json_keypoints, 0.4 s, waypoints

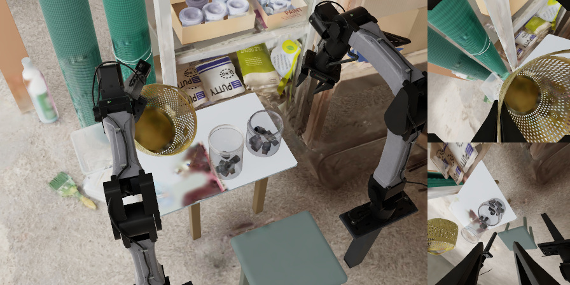R 326 -253 573, 16 29 -94, -60 -73 -33, 50. L 471 202 588, 66 -37 -65, -69 -65 -33, 5. Camera -409 373 1566, 54 -25 -80, -42 -91 0
{"right": {"points": [306.7, -287.2, 686.1, 347.4, -227.4, 584.2, 305.4, -278.3, 561.5]}, "left": {"points": [391.4, 245.7, 666.4, 462.2, 193.7, 583.8, 479.1, 209.5, 591.9]}}

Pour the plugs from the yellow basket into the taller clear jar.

{"right": {"points": [370.2, -234.9, 641.0, 397.6, -153.8, 549.9, 333.5, -178.6, 535.6]}, "left": {"points": [438.3, 266.7, 619.5, 481.1, 210.4, 522.1, 494.1, 225.6, 521.1]}}
